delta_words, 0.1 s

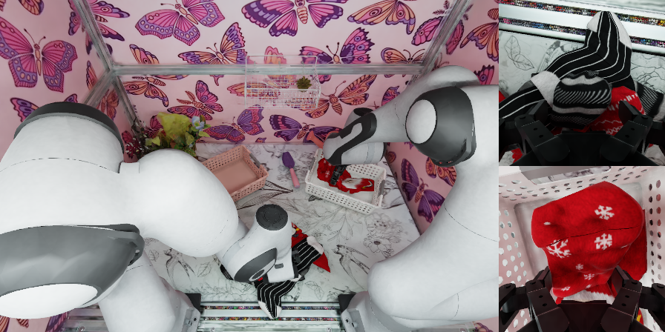R 360 822 631, 0 100 0, 57 0 82, 68. L 81 808 259, 10 99 -1, -98 10 -15, 85. Camera 890, 0 77 64, 100 0 0

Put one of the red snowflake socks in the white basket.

R tipaway 0 close 40 L tipaway 0
